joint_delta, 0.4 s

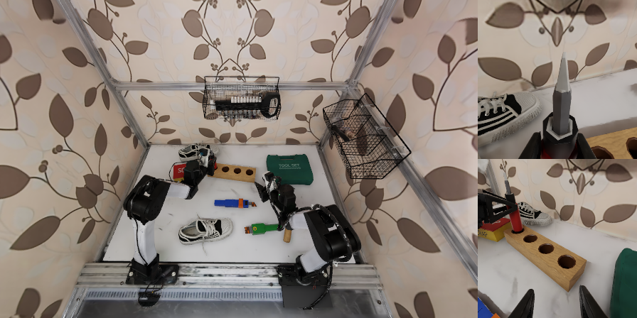R joints 16 90 22 56 -15 -4, 370 -147 137, 83 52 -20, 53 -85 0, 43. L joints -22 119 58 50 1 0, 517 99 135, 91 -38 -18, -38 -92 1, 30. Camera -123 -57 912, 63 1 -77, 1 -100 -1

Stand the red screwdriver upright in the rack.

R500500500500500500499 L501566491575499501470
